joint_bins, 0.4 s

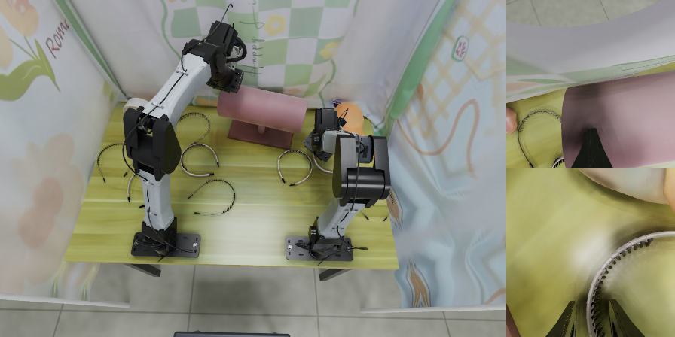R joints -1 96 45 -11 7 39, 358 -256 18, 45 -13 -88, -61 -77 -20, 30. L joints -21 113 113 -59 -1 -1, 457 51 214, 47 -17 -87, -35 -94 0, 0. Camera -185 -21 885, 46 0 -89, 2 -100 2

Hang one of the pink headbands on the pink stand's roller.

128 128 134 111 143 121 40 128 128 128 128 128 128 0
